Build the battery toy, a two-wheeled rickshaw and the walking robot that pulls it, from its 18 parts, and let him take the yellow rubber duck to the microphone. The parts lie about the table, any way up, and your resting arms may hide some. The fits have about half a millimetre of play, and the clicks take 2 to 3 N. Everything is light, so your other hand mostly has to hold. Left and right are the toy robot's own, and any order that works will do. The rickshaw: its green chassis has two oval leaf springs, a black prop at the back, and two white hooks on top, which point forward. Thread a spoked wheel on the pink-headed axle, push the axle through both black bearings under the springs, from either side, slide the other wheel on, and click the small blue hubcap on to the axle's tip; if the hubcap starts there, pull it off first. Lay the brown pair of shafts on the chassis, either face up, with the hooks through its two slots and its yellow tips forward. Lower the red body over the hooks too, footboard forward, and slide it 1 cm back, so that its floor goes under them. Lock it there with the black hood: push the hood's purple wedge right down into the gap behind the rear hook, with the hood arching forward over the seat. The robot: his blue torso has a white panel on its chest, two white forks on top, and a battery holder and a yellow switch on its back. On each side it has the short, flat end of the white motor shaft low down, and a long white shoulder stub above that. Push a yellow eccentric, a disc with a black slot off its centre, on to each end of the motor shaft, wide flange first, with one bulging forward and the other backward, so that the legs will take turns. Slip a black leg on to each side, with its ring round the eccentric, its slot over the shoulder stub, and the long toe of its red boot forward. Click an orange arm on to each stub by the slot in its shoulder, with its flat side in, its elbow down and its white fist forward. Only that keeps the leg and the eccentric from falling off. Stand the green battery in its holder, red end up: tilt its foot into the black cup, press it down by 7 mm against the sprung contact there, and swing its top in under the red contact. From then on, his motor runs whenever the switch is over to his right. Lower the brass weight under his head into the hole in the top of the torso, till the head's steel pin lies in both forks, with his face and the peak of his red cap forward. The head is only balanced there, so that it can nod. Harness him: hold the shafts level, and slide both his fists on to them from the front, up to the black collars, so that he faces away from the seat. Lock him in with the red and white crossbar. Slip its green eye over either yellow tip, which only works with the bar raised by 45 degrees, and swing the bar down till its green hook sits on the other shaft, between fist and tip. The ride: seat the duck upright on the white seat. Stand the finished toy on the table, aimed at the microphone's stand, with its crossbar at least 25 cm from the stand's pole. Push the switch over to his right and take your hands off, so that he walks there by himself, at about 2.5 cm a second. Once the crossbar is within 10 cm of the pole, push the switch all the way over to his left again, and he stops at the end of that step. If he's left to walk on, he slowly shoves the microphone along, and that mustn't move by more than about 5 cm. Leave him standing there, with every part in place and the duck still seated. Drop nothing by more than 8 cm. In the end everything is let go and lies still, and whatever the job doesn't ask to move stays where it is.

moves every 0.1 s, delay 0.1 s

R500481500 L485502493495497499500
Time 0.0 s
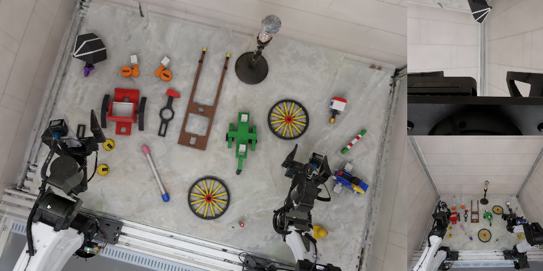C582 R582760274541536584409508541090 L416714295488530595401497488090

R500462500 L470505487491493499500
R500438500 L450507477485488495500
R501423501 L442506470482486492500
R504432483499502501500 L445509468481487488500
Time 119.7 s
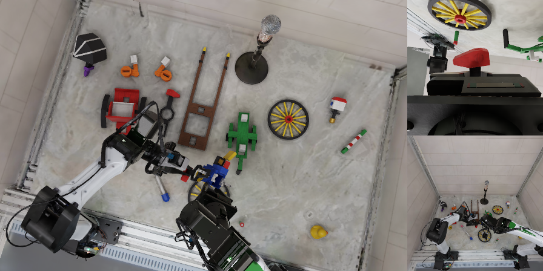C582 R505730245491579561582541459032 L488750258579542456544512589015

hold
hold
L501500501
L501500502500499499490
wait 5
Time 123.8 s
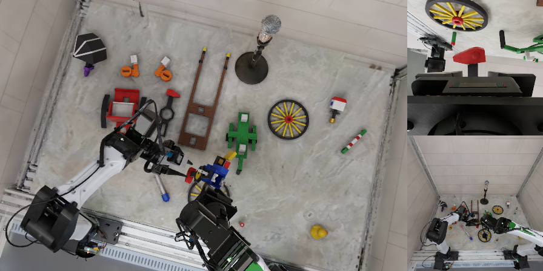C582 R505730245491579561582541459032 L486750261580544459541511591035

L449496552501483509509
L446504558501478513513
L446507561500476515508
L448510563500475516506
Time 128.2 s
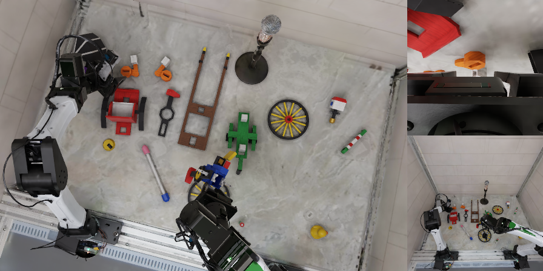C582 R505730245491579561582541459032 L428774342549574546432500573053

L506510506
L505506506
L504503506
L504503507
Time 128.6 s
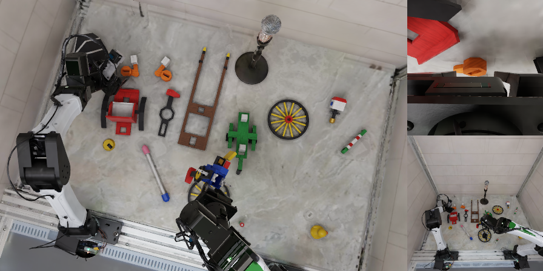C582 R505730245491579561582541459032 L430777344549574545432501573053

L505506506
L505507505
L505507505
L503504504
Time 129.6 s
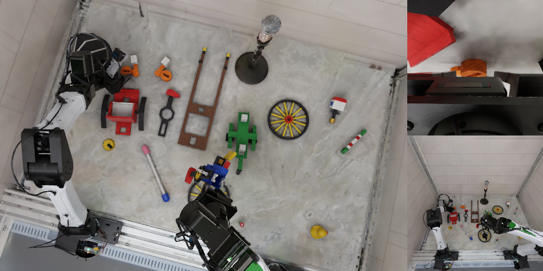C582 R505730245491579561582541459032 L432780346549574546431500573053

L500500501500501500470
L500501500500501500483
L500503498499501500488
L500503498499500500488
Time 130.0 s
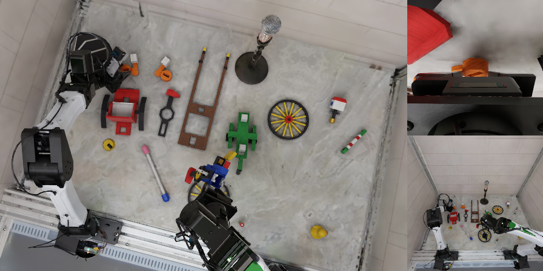C582 R505730245491579561582541459032 L432779347549574547431500573035

L500503498499501500488
L500502498
L500502498
L500502498
L500502498
L500502498
L500502498
L500502498
L500501498
L500501497
L500501497
L500501497
L500501497
L500501497
L500501497
L501501497
L501501497
L501501497
L500501497
L500501497
L501501497
L501501497
L501501497
L501501497
L501501497
L501501497
R509500503499508503490 L500502498
R518500505498517507490 L500502498
R527499507496527510490 L500501498
R533499508495533512490 L501501498
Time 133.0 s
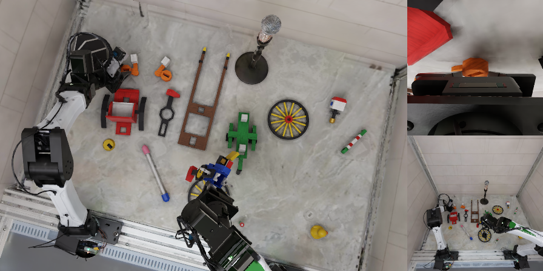C582 R507730246493579561577543452032 L433779347549574546432500573035

R535497507495536514490 L501501498
R535497507496537514490 L500501498
R535500504496538514490 L500501498
R534501502496538514490 L500501498
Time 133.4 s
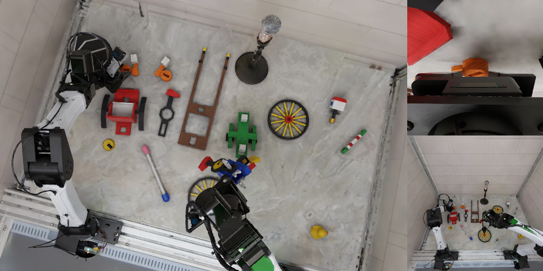C582 R517729250503581559550550429032 L433779347549574546432500573035

R533502501496538513490 L500501498
R533502501496538513490
R532503500497539513490
R532505499497539512490
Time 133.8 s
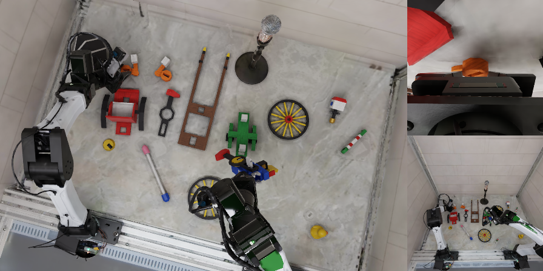C582 R526728252513583554513553416032 L433779347550574546432500573035

R530506497497539512490
R530506497497539511490
R528507495497540511490
R526509494497540510490
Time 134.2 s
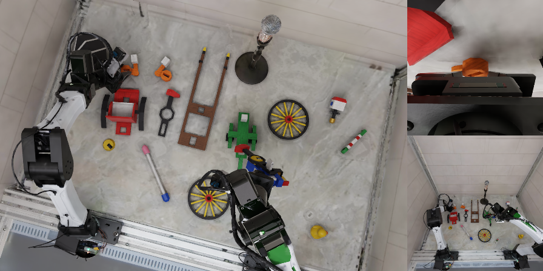C582 R535728253523586546474551418032 L433779347550574546432500573035

R524511493497540509490
R522513492497540508490
R521515492497541508490
R520515491497541507490
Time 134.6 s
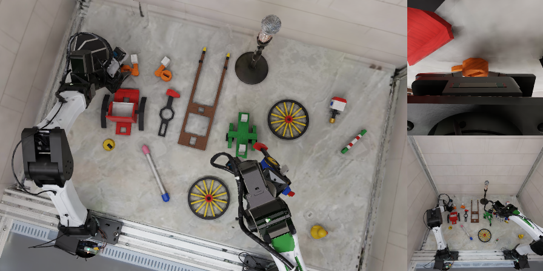C582 R542730253531588535441547434032 L433779347550574546432500573035

R519516490498542506490
R517516489498542505490
R516516488499542504490 L500492501
R516516488499542504490 L500484503502500500490
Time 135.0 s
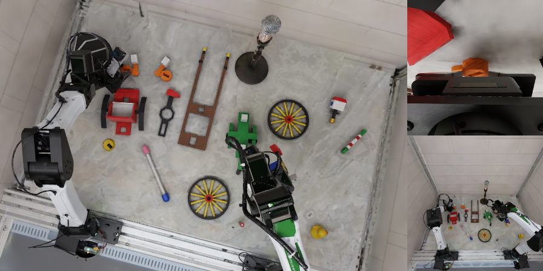C582 R548735253536591522417542463032 L433779347550574546432500573035

R515515487500542503490 L500467501
R515515487500542502490 L500451499
R513514486501542501490 L501431485504503503490
R513513486501542500490 L502415474507505505490
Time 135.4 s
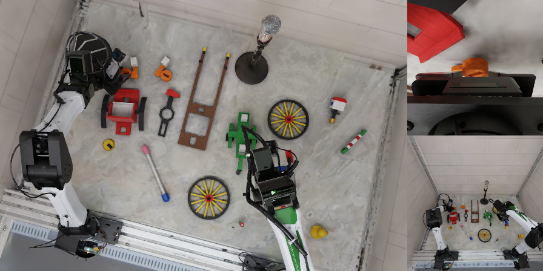C582 R552739253538592510408539499032 L433776343550576542433504574035

R512512485502542499490 L501407464508507506490
R512512483502543499490 L502412454507508507490
R509509485500531499490 L501445467504506506490
R507506486498520498490 L500475481501503504490
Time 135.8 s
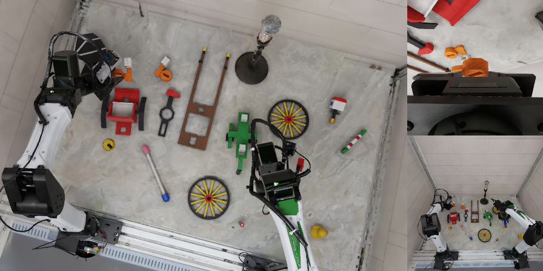C582 R555741252539592501414536537032 L433749332549575544438495578035

R504505487495510498490 L499496494499501503490
R504505488494506498490 L498501501
R504505488493504498490 L498497505
R504505488493503498490 L498496507503499502490
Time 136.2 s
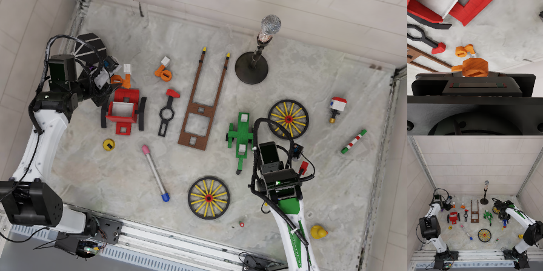C582 R556742252538592500418534547032 L434747327549577540440496580035

R504505488493502498490 L499495508504499501490
R504505488492502498490 L499495509504499501490
R504505488492502498490 L499494509504498501490
R504505488492502498490 L499494510504499501490
R504505488493501498490 L499494510504498501490
R504504488493501497490 L499494509504499501490
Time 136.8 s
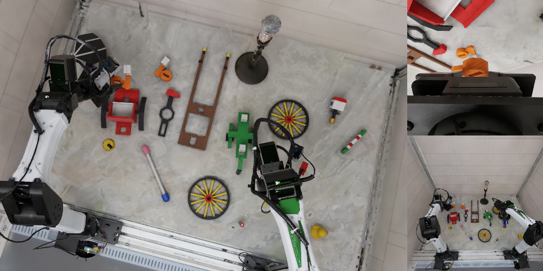C582 R556742252538592500419534548032 L433747327549578540441497580035

R504504490493501498490 L499494510504499501490
R504504490494501498490 L499494510504499501490
R504504491494501498490 L499494509504498501490
R504503492495501498490 L499494510504498501490
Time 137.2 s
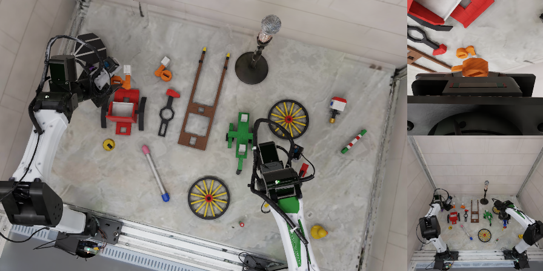C582 R556742251538592498419535547032 L433747327549578540441497580035

R504503492495501498490 L499494510504498501490
R504503492495501498490 L499493510504499501490
R504503492495501498490 L499494510504499501490
R504503492495501498490 L499494510504499501490
R503503493495501498490 L499493510504498501490
R503502494497501498490 L499493510504498501490
R502501496 L499493510504498501490
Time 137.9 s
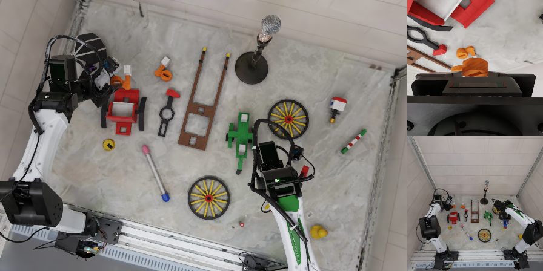C582 R557743250539592495420537547032 L433747327549578539441497580035

R502500497 L499493510504499501490
R502500497 L499493510504499501490
R502500497 L500493510504499500490
R502500498 L500493510504499500490
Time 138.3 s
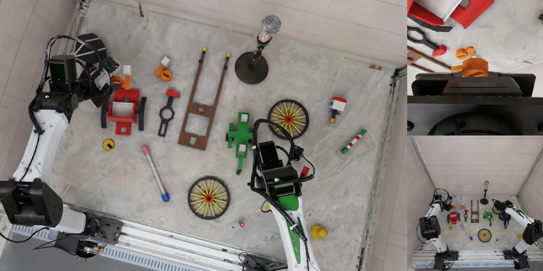C582 R557743250539592494420537547032 L433747327548578540440496580035

R501499499 L500493510504499500490
R503501496502511499490 L500471492505502503490
R505504493504522499490 L501450474505504505490
R505506490506531500490 L501429457505507507490
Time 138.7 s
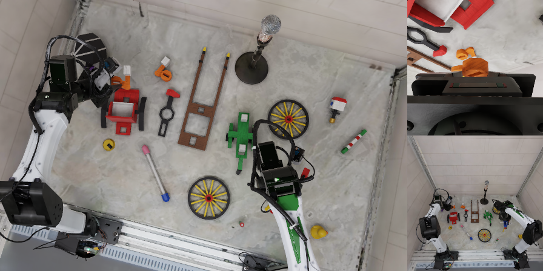C582 R557743249539592493423537551032 L433747325548579538441497581035

R504507488506536501490 L502412449507509507490
R498507487507538503490 L505417440507514510490
R493506486507540505490 L507434431503518514490
R488505485506540507490 L512463425500524519490
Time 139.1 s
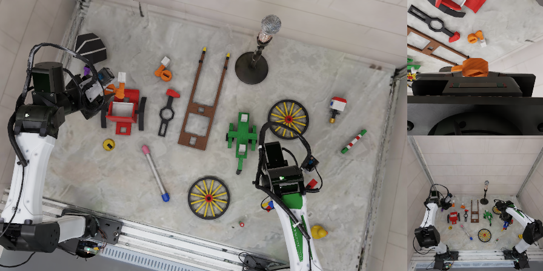C582 R560745246536592486444534576032 L435722312547579540450485586035

R485502485506541509490 L515482425500529523490
R478498486504540513490 L515496427502531526490
R471494487503539516490 L514498432505532527490
R464490489502538519490 L512496438509533526490
